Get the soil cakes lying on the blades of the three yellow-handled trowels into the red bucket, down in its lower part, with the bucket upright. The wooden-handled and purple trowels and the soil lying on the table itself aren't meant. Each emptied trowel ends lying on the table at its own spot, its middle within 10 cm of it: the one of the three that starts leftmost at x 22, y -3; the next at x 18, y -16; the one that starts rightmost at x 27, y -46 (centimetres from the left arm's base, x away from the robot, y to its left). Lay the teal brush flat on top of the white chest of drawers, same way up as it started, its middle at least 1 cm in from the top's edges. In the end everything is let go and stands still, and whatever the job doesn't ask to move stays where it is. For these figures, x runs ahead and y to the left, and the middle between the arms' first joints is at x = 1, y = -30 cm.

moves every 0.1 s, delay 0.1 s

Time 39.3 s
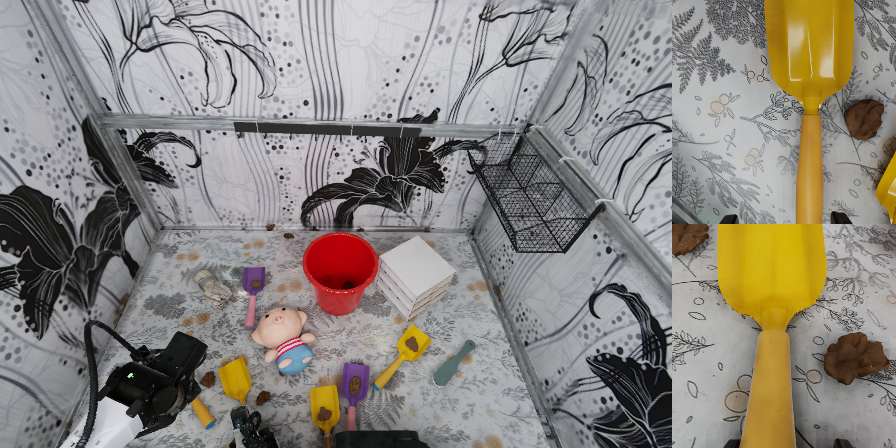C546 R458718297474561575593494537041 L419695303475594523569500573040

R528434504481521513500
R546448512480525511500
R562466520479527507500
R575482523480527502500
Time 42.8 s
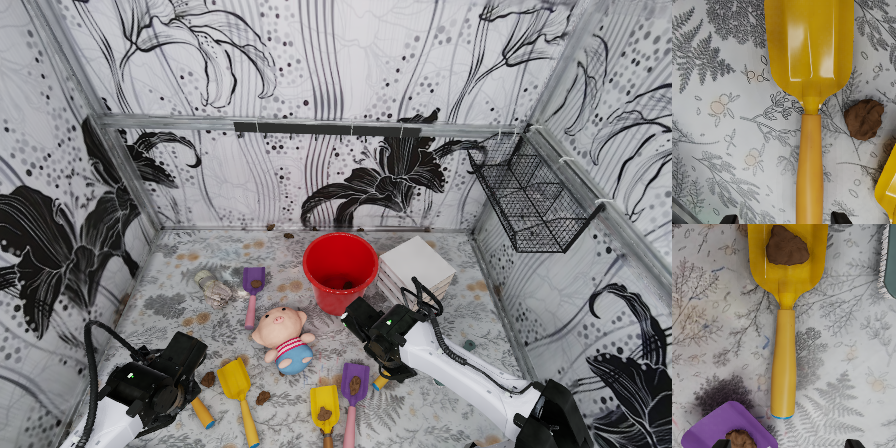C546 R539693325521595523571501430051 L419695303475594523569500573040

R491561517501499509500
R492562516501499507500
R492551512501499505495
R494540509501499503495
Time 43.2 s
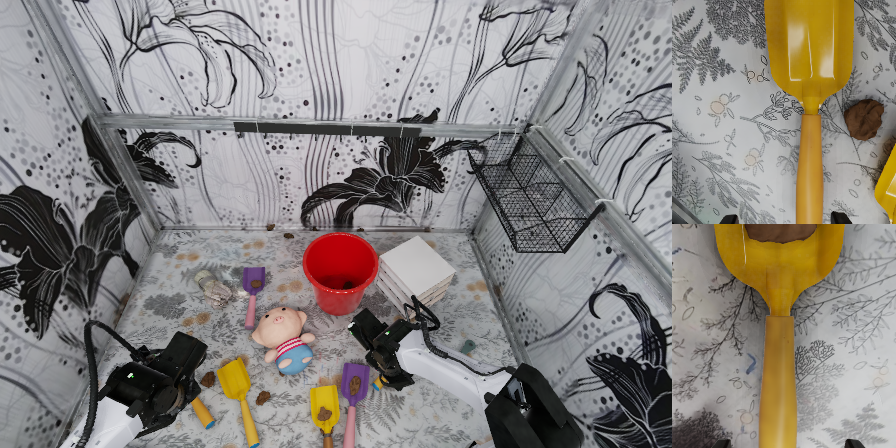C546 R541713325519597518570499428049 L419695303475594523569500573040

R494527507501498502500
R497520504500499501500
R497513503
R497508503
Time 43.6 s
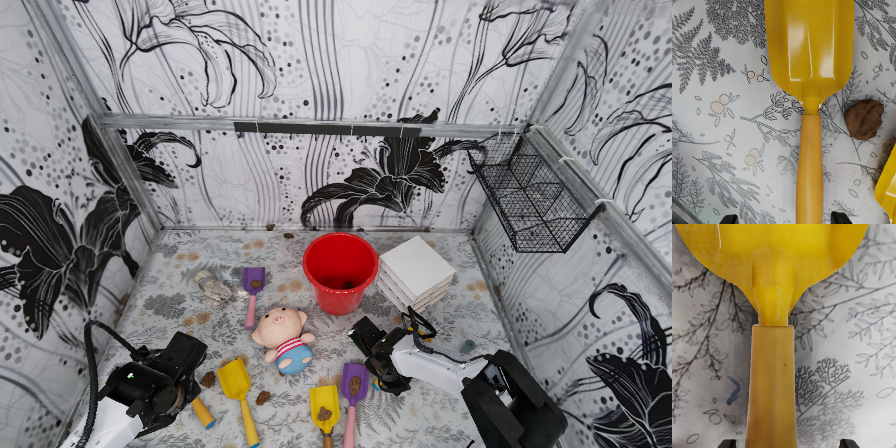C546 R541720325519597517570499428046 L419695303475594523569500573040

R496505504
R497504503
R498504502
R498504502
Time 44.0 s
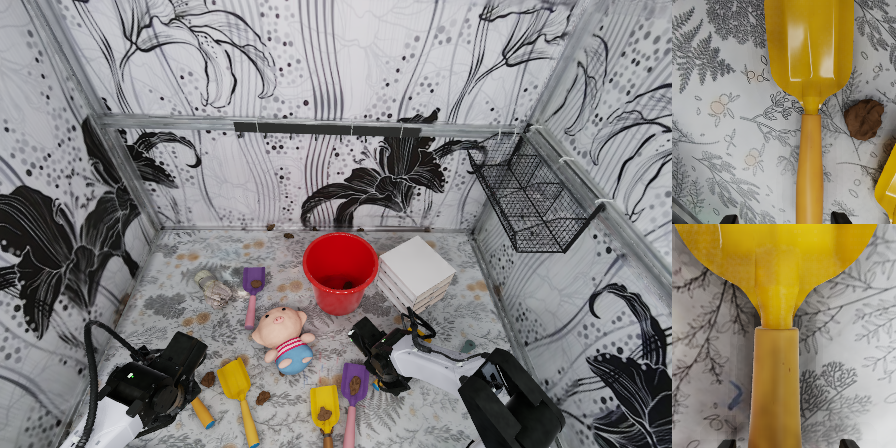C546 R541721325518597517570500429046 L419695303475594523569500573040

R498502501
hold
hold
hold
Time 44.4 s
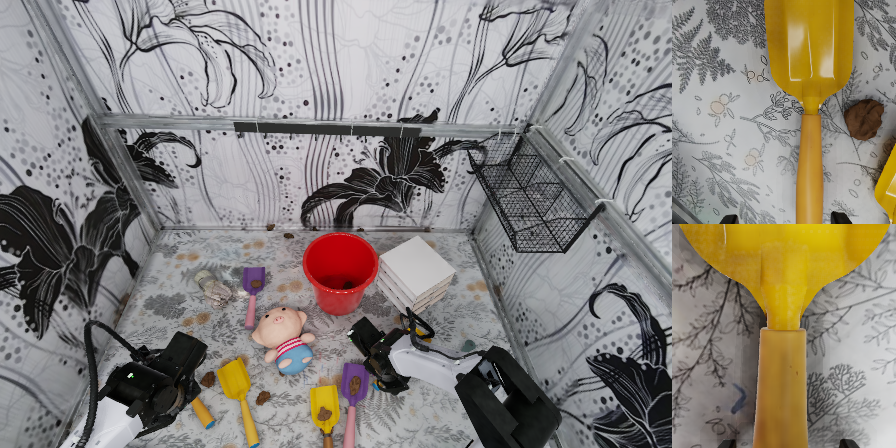C546 R540721326518597517570500429046 L419695303475594523569500573040

R500500500500499500460
R500500500500499500460
R500500500500500500475
R500500500500500500477
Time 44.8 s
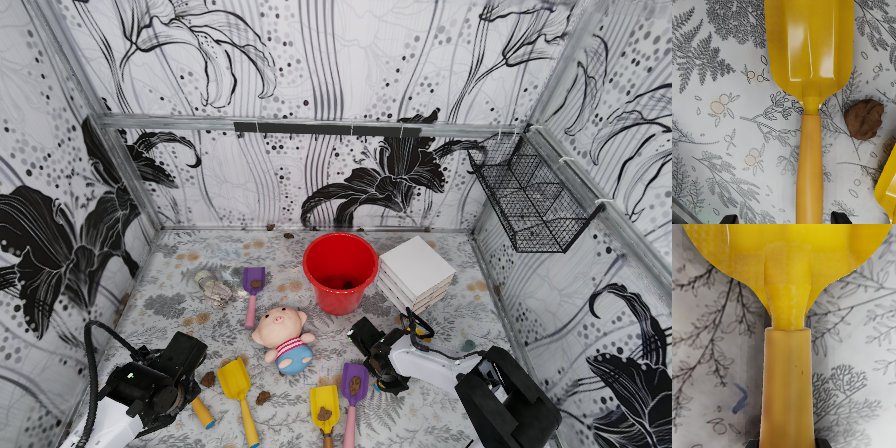C546 R540721326518597517571500429024 L419695303475594523569500573040

R500500500500500500477
R500500500500500500477
R504493495498500498490
R508486490496500496490
R513468485494500496490
R516450484495501497490
R514429488499503503490
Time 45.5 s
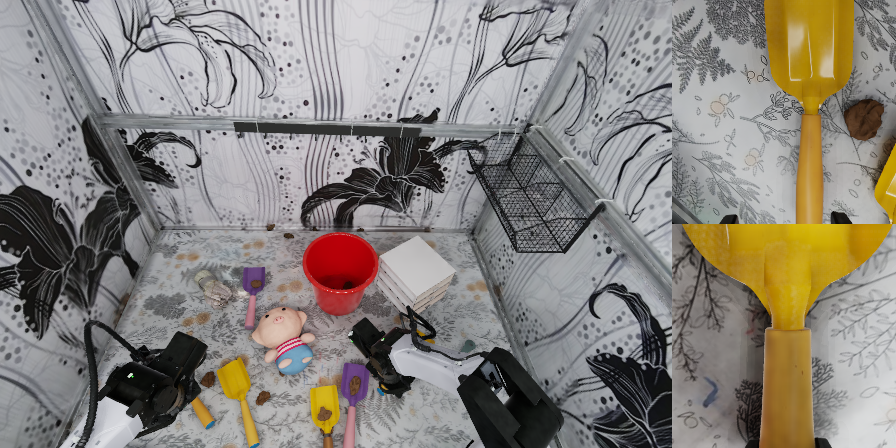C546 R543717322521597512571494429024 L419695303475594523569500573040

R515420488501505506490
R501421496502505509490
R487425503502504511490
R469433514502502513490
